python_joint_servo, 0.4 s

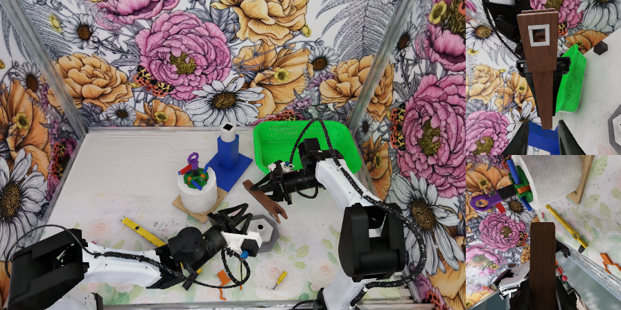R joints 4 95 72 -60 -67 30, 296 -126 198, -2 92 -40, -37 -38 -85, 22. L joints -69 91 38 55 -21 63, 219 -93 219, 67 -74 2, -34 -33 -88, 31. Camera -145 -50 876, 65 -1 -76, -2 -100 0
right.servo_j([0.074, 1.656, 1.262, -1.046, -1.164, 0.527])
right.gripper.move(0.022)
left.servo_j([-1.197, 1.595, 0.656, 0.959, -0.368, 1.095])
left.gripper.move(0.031)

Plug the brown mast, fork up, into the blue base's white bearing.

right.servo_j([0.074, 1.654, 1.283, -1.036, -1.188, 0.528])
right.gripper.move(0.000)
left.servo_j([-1.188, 1.605, 0.676, 0.979, -0.358, 1.100])
